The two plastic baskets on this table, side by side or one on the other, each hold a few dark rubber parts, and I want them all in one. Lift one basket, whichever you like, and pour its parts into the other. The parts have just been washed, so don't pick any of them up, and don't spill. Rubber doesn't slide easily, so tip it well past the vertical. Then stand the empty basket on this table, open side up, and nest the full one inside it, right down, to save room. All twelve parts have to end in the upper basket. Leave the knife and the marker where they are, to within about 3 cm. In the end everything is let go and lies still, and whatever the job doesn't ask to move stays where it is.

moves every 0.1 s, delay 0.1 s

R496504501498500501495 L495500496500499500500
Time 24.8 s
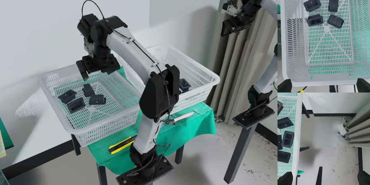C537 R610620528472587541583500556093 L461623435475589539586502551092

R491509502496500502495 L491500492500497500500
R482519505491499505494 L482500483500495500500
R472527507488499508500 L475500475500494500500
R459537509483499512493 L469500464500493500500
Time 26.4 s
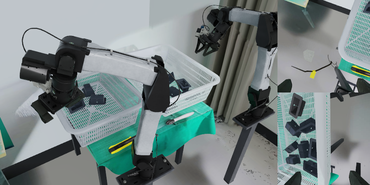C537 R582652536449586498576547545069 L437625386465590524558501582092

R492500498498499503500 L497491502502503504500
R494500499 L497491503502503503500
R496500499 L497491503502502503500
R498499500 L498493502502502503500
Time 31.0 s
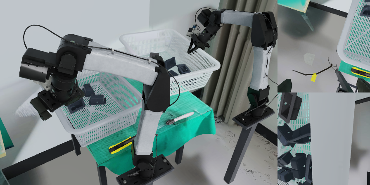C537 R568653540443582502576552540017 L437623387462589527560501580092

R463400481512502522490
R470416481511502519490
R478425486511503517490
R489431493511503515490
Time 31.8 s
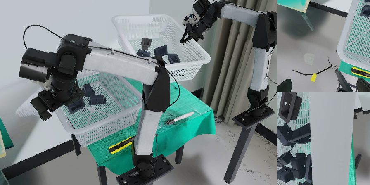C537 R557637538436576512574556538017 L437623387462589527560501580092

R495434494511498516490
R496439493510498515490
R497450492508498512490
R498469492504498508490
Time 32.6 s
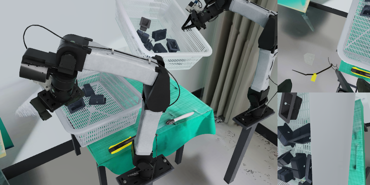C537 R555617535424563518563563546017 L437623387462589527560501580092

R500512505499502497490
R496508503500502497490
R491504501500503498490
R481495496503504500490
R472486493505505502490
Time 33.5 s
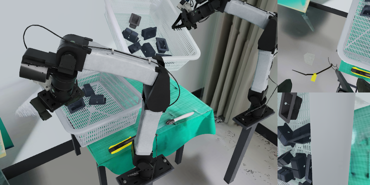C537 R539612526423558525562560551017 L437623387462589527560501580092

R445470486517523507490
R448472490518526508490
R453476494519529509490
R456477496520531510490
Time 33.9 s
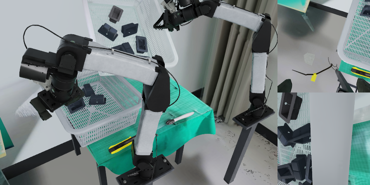C537 R516606511420548536560557556017 L437623387462589527560501580092

R461479496520532511490
R464480495520533511490
R474480500521533511490
R482479505523532511490
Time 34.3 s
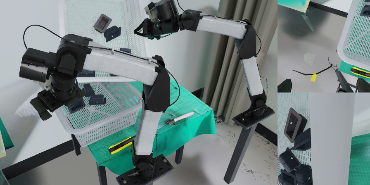C537 R494607499422535553563552558017 L437623387462589527560501580092

R497473515525530509490
R507468524526529507490
R515464528526528506490
R518465527525527506490
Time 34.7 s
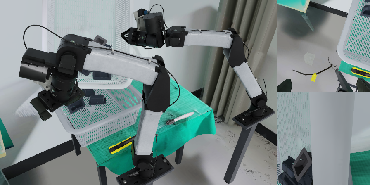C537 R483605495426513565563545563017 L437623387462589527560501580092

R517475521524526503490
R513490514522523499490
R506507507521521494490
R500517504520519490490
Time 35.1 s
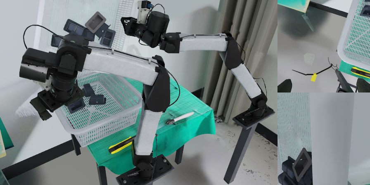C537 R484589498436482575565540565017 L437623387462589527560501580092

R496521500520517489490
R495518498520515490490
R497511495520513493490
R499501494521511497490
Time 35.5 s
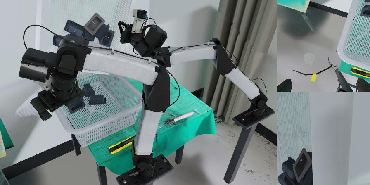C537 R481594496444466575573523565017 L437623387462589527560501580092

R500491490522508500490
R501484487522505503490
R502482485523503504490
R502484484523502504490
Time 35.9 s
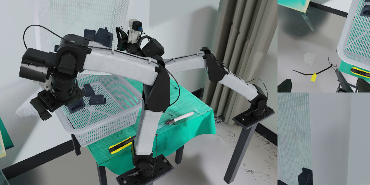C537 R479598494447452570577509564017 L437623387462589527560501580092

R501490484522501503490
R500495486521501502490
R500500490517501502490
R499503495514501501490
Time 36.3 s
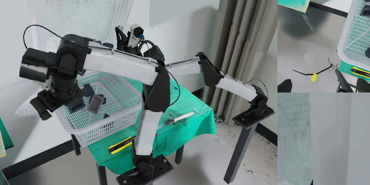C537 R479593486450431553574498567017 L437623387462589527560501580092

R498507500510503500490
R497511505506504498490
R496515512502506497490
R495517517498507496490
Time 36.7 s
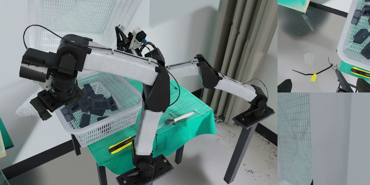C537 R480590480451422539570491571017 L437623387462589527560501580092

R495519520496508496490
R496519522495509496490
R497518523494509496490
R498516521494509496490
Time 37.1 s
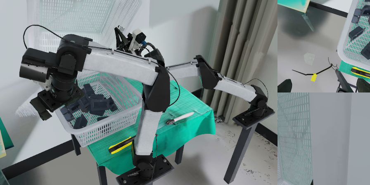C537 R479591479451421536570489571017 L437623387462589527560501580092

R499512518494507497490
R500507512495505498490
R500505507496503499490
R499503501
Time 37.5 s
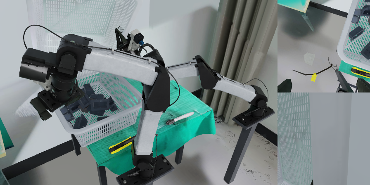C537 R479594485452424543575490566017 L437623387462589527560501580092

R499502498
R498501497
R499500496
R499499497
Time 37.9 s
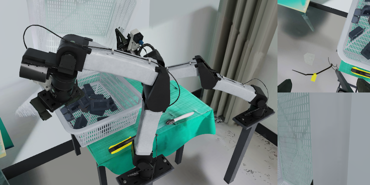C537 R479595486452425545576491565017 L437623387462589527560501580092

R499499497
R499499498
R500499498
R501498499
R501497499
R501497498
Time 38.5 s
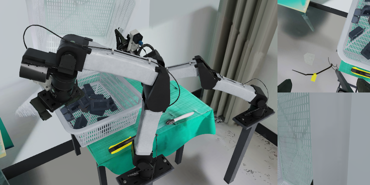C537 R478595486451425545575490565017 L437623387462589527560501580092

R501497498
R501497499
R501498499
R501498500
R501498500
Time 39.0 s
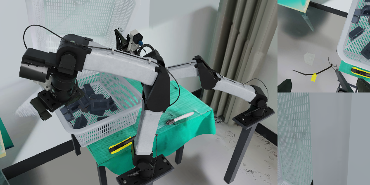C537 R478595485451425544575490565017 L437623387462589527560502580092

R501498500
R501498500
R503493503498499500490
R504487506497498499490
R509477514493496496490
R515464521490494494490
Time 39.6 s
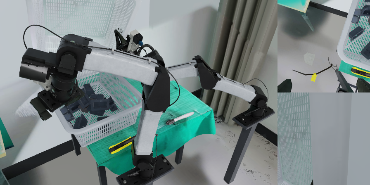C537 R478596485451425544574490567017 L437623387462589527560502580092

R535446536485493495490
R555432548480493499490
R572431556476494501490
R580439558474494502490
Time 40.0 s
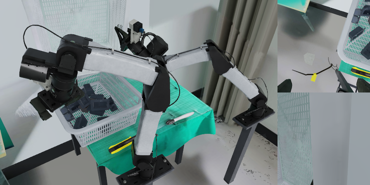C537 R479593495431446549565484574017 L437623387462589527560502580092

R582459554472494501490
R578478550472494499490
R574495545472493497490
R571504540473493496490
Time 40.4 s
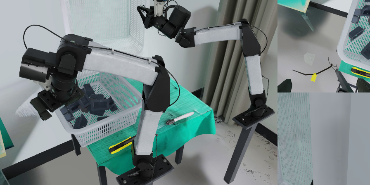C537 R503582514426468559563498578017 L437623387462589527560502580092

R571509536473493497490
R571508532474494498490
R571510527474494499490
R569513523474494498490
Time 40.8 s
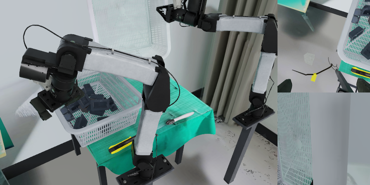C537 R525589530422498562562511578017 L437623387462589527560502580092

R564521518474494497490 L496503505501501498500
R558529514474493496490 L492506510503502496500
R550538508475492494490 L484513521506505492493
R544546503475492493490 L477518532508507489493
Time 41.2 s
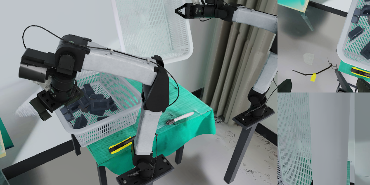C537 R548597541422523559563528572017 L436624388464589528561500579091

R536554497475491492490 L469523547512510487493
R531559494475491491490 L466525556515511486500
R525564490475490491490 L464528563517511485494
R520568489476490490490 L463530566518511484500
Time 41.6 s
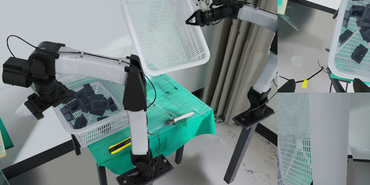C537 R562613544425547547565540565017 L427634401483591539568482571081

R514577488475490489490 L465530567519510484494
R510586488473490487490 L468530566519510485500
R506591485473490486490 L475526559517508487495
R504589483474490487490 L480522553516507489500
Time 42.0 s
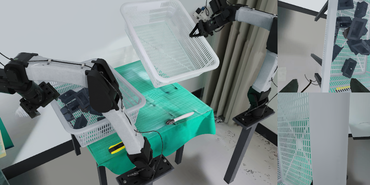C537 R568633543431566530568546557017 L415647421504585552570460559074

R500585479476491488490 L487514541513505491495
R498581476477492489490 L491508531511504493500
R495572474479493491490 L495502520508502496500
R494565472480494492490 L497499513506501498500
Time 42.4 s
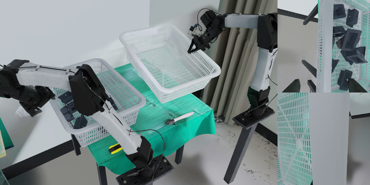C537 R569656542441579514573547549017 L410654431514579560569449551069

R493552471484494493490 L500497509505501498500
R494542473486495495490 L500498508504501498500
R497530476489496497490 L499498508503501498500
R499523479491496499490 L499499507503501498500
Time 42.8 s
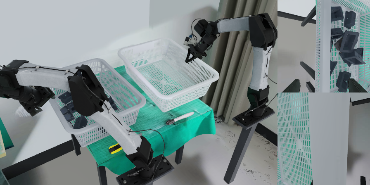C537 R567667539446584504576546546017 L410653433514577562569448550069

R500520480492496499490 L500501506
R500519480492496499490 L501501504
R500519479491496499490 L500501502
R500519479491496499490
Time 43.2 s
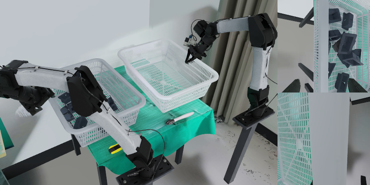C537 R567668539447585504576546545017 L409653434515576563569446548069

R499516482492496500490
R499511486495496500490
R500506491497497500490
R501504495
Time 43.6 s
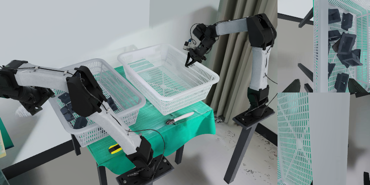C537 R567672535447585498576549544017 L409653434516575564569445548069

R501503497
R501503497
R501502498
R501502498
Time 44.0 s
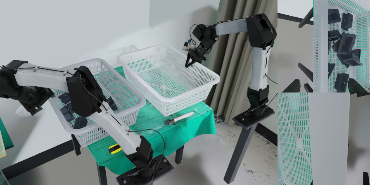C537 R567672535446584497575549545017 L409653434516575564569445548069

R501502498
R501502499
R501502499
R501502499
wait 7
R501501500500500500534 L501503503499500500494
R501500500500500500534 L502507506499501499494
R502499502501500499529 L504515513498501497491
R505497507504501498506 L505524519497502496493
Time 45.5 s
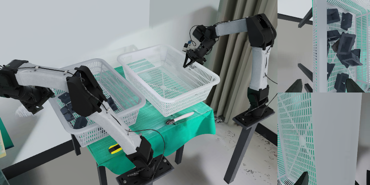C537 R566672532445583493573552544051 L410653436516575564570446547061

R509492509505501497516 L506533524495502494491
R512486510505501497513 L509540526494502491494
R519472513506501498506 L508540524493501491492
R523457518509500499500 L507538521493501491494
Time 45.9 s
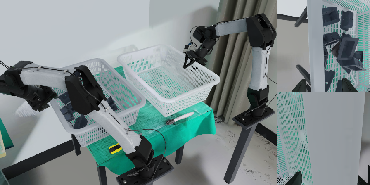C537 R568673529447584487574553541067 L411661445522576561570444544050

R534440526513500502500 L505529514494500493491
R542429528516499503500 L501520509496499496494
R554434529517499503500 L498508504498498500500
R562444529518498503500 L496501501
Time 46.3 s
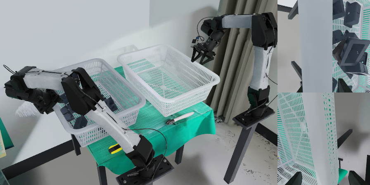C537 R577663530448584484576554536067 L414671450530577557567441545040

R561458526516497501500 L498500500
R555466522516496500500
R541472519516495500500
R533478516515495499500
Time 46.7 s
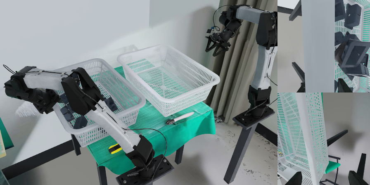C537 R595651535445583488575555535067 L413671450529577557567441545040

R521483513514496498500
R514487512512496497500
R511488510511497497500 L502500499
R510488510510499497500 L501499499
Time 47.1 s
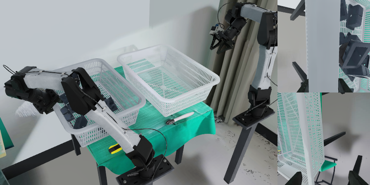C537 R601648536444582490573555540067 L413672450528577557567442547040

R510490510510499496500 L501497499
R511490510509500496500 L500495500
R510491508508500496500 L500495500
R509494505506500496500 L500495500
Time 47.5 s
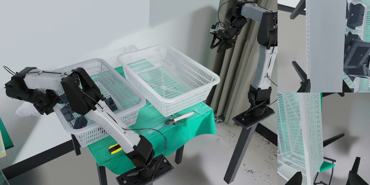C537 R601647538444582492573554542067 L413672450528578556566442547040

R506496502504500497500 L500496500
R503497501503500498500 L500496500
R502498500 L500496500
L500497500
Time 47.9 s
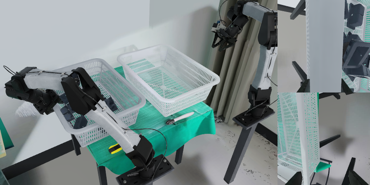C537 R603646538446584495574550545067 L413672450528578556566442547040

hold
hold
hold
hold
L500500500500500499460
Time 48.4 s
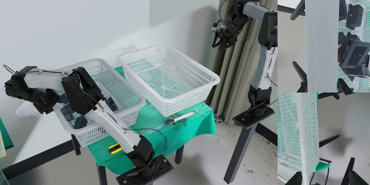C537 R603645538447584496574549545067 L413671450528578557567442547040

L500500500500500499460
L501498502501500498481
L502497504502499497483
L502497504502499497483
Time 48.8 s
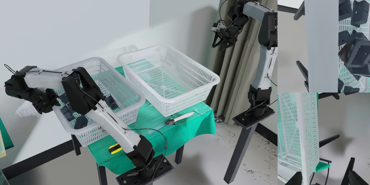C537 R603645538447584496574549545067 L412672449526580554570446547017

L502497503503499497483
L501492503504497497490
L501486503505496496490
L499473501506493497490
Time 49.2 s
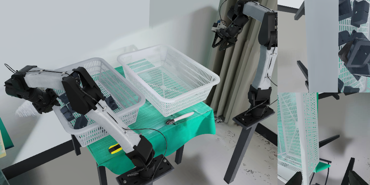C537 R603645538447584496574549545067 L412672449526580554570446547017

L497459501508491498490
L495440500512487499490
L492422499516485500490
L497404504520484502490
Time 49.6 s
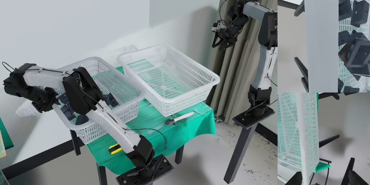C537 R603645539447584496574549545067 L412668447526581553564445553017

L504390511524484503490
L515394520524487503490
L525402526523491502490
L526420525520495501490
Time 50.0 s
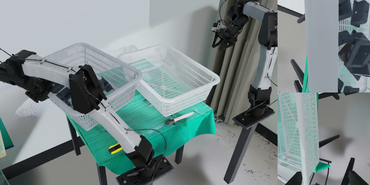C537 R603645539447584496574549545067 L411650446515578560556443560017

L526435524518498500490
L520449521516500500490
L515456517516501501490
L511457513516501503490
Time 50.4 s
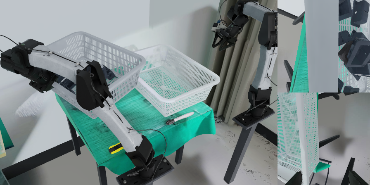C537 R603645539447584496574549545067 L415642449514576563553440561017

L510458513516501504490
L510458513516501504490
L510458513516502504490
L512462511515502502490
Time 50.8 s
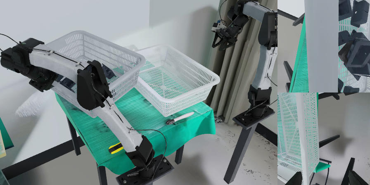C537 R603645539446584496574549545067 L415640449512576564553441561017

L511470512514503500490
L508480511511502498490
L504489509508502497490
L502495507505501498490
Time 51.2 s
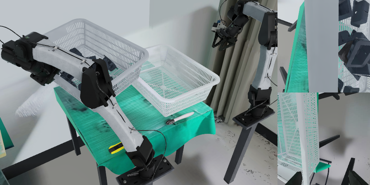C537 R603645538446584496574549545067 L418632451511571570555437555017

L500497505504501499490
L500500504503501498490
L501500503502501498490
L501500503502501498490
